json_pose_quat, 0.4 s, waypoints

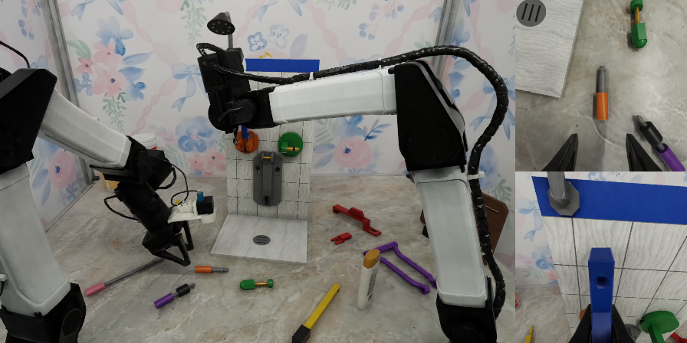R 411 31 330, 98 -15 -13, -15 -99 6, 14. L 241 153 55, 2 -50 -86, -100 -3 0, 45. Camera -317 18 484, 92 -2 -40, -2 -100 1
{"right": {"position": [0.411, 0.031, 0.330], "rotation": [0.071, 0.751, -0.036, 0.656], "gripper": 0.014}, "left": {"position": [0.241, 0.153, 0.055], "rotation": [0.181, 0.693, -0.672, 0.187], "gripper": 0.045}}

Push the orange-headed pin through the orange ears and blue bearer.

{"right": {"position": [0.431, 0.031, 0.326], "rotation": [0.061, 0.735, -0.060, 0.673], "gripper": 0.000}}
